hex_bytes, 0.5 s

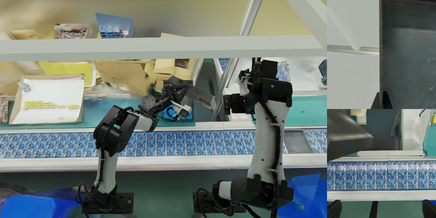R 272 582 409, 1 90 44, 100 -1 0, 94. L 97 630 552, 84 -33 43, 27 94 20, 2. Camera 866, -1 82 57, 100 1 0

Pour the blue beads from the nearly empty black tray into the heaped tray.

8008008008008008000004B96D484472C4B63FFFFF
